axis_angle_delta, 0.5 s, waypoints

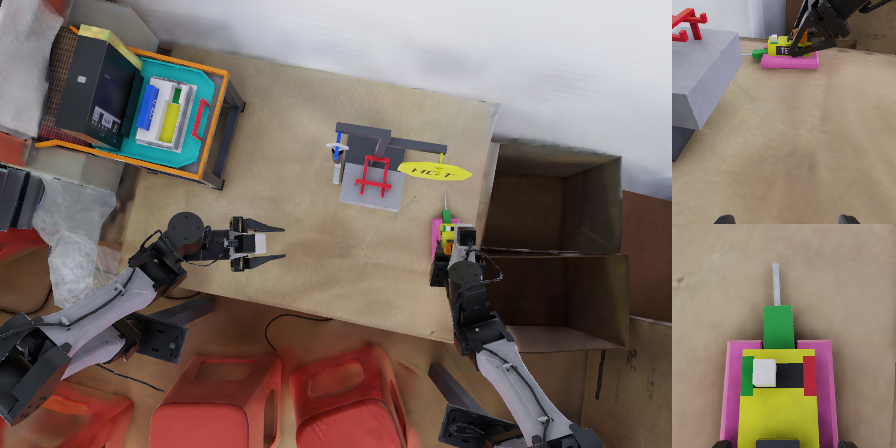R 368 -203 36, 67 17 -72, 26 -97 0, 46. L 275 141 132, 30 -90 -31, -95 -31 0, 46. Camera 290 26 1010, 6 2 -100, 28 -96 0

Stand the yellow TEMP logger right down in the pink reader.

right position: -1.0 0.0 2.8; rotation: -0.44 0.86 0.25 1.2; gripper: 4.6
left position: 0.0 0.0 0.0; rotation: -0.70 -0.71 -0.06 0.1; gripper: 4.6
